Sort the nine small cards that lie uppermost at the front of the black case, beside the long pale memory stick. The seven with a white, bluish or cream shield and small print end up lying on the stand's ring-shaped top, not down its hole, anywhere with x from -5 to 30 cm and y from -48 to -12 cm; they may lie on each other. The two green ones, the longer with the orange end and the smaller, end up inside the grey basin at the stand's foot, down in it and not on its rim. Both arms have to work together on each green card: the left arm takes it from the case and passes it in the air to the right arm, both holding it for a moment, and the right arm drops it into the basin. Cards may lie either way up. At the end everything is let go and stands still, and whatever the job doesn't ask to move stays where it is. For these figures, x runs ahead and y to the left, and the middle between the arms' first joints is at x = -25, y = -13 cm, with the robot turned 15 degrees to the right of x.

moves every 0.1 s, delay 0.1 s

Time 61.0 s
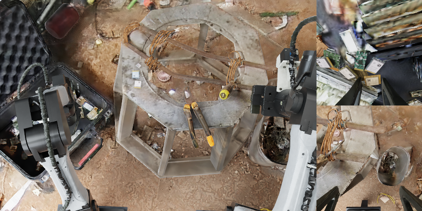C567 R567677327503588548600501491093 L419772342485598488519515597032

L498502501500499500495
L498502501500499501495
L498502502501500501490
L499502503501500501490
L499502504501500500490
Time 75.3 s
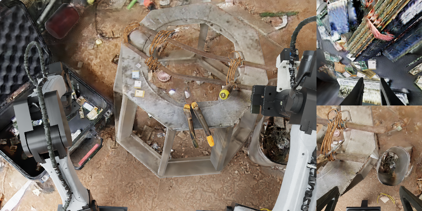C567 R567677327503588548600501491093 L415761345476596484566528570026

hold
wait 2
L500499501499511498509
L500499500498522497509
L499499501498534495506
L498496505499541494500
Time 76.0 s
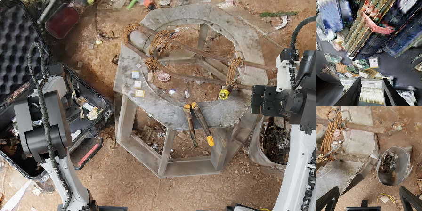C567 R567677327503588548600501491093 L415763343477596482575529560034

L497492511501545492500
L497489515503547491500
L499490515503549490500
L500491514503550490500
L501492514502550490500
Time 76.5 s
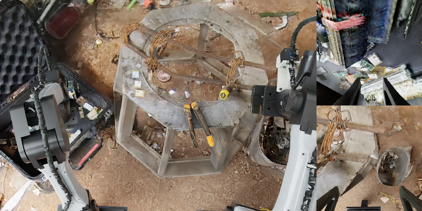C567 R567677327503588548600501491093 L414763341479597487597523511035

L501492515503550490500
L502492515503544491500
L502491514504538492500
L503491515505526494500
L503491514506515496500
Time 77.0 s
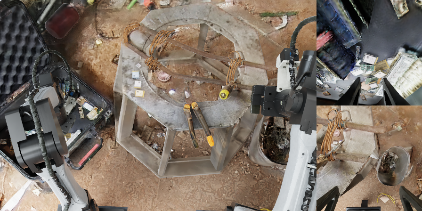C567 R567677327503588548600501491093 L413763340484598491591511460035

L503491514507508497500
L503491514508504497500
L503491514508502497500
L503491514508501498500
L502492512507500498500
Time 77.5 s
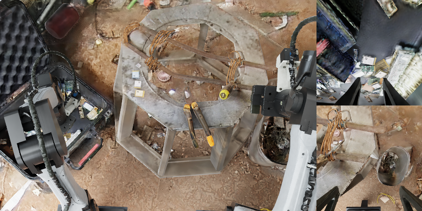C567 R567677327503588548600501491093 L413763341485599493587510451035

L502495508504500499500
L501499504
hold
hold
hold
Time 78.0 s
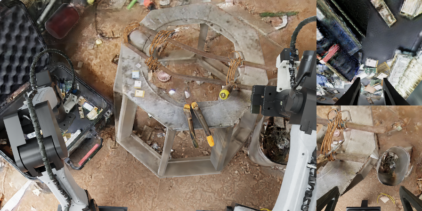C567 R567677327503588548600501491093 L414761344486599498587511451035

L499508501
L498516501
L497521501
L498526498
L499525494
L499520493
L499514494
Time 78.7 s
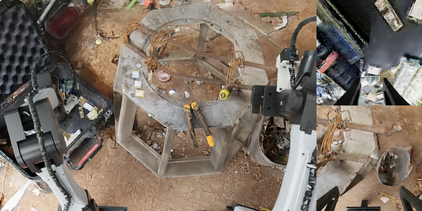C567 R567677327503588548600501491093 L413765345486599500587512452035

L499512495
L500511494
L501511493497500500500
L501511492496500500500
L501511492496500500500
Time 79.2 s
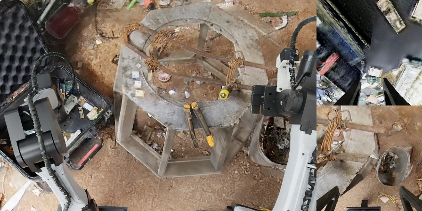C567 R567677327503588548600501491093 L413766346485599501587513452035

L501509493496500500500
L500506494
L500502497
hold
hold
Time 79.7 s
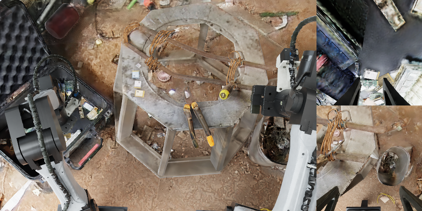C567 R567677327503588548600501491093 L413769344486599498587511451035

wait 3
L500502500
L499503500
L499506499
L499507499
L499507499
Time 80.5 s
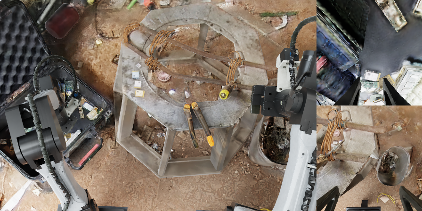C567 R567677327503588548600501491093 L413769344486599498587511451035

L499505501
L499504501
L499503501
L499502500501500500495
L499502499500500500495
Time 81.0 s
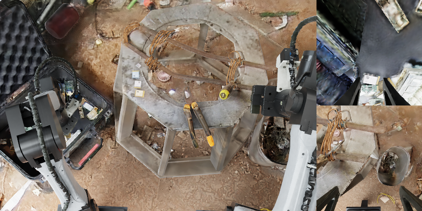C567 R567677327503588548600501491093 L413771344486599498587511451034

L500502499500500500490
L500502498500500500490
L500502498500500500490
L500501499500500500490
L500501498500500500495
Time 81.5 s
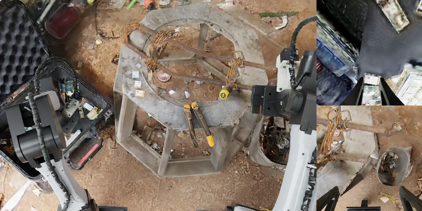C567 R567677327503588548600501491093 L413771344486599498587512451026

L500501498500500500495
L500501498500500500495
L500501498500500500505
L500501498
L500501498
L500502498
L500501498
L500501498
L500501498
L501491499500500500507
L502480499
L502457499
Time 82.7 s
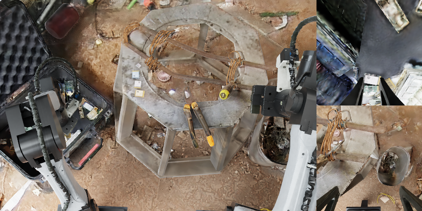C567 R567677327503588548600501491093 L413771344486599498586511451026

L502433501
L506408504503499499500
L511396503505498499500
L529399491505497495500
L544407480505495492500
